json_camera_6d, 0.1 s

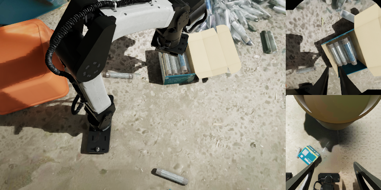R 124 437 286, 44 38 81, -2 91 -42, 94. L 85 -148 772, 4 20 98, 95 30 -10, 26. Camera 750, 0 -42 -91
{"right": {"position": [0.124, 0.437, 0.286], "rotation": [0.899, -0.171, -0.403, -0.015, 0.907, -0.420], "gripper": 0.094}, "left": {"position": [0.085, -0.148, 0.772], "rotation": [0.314, -0.933, 0.174, 0.948, 0.300, -0.103], "gripper": 0.026}}

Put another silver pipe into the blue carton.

{"right": {"position": [0.124, 0.436, 0.286], "rotation": [0.899, -0.171, -0.403, -0.015, 0.908, -0.419], "gripper": 0.094}, "left": {"position": [0.054, -0.138, 0.771], "rotation": [0.567, -0.812, 0.139, 0.816, 0.530, -0.232], "gripper": 0.025}}
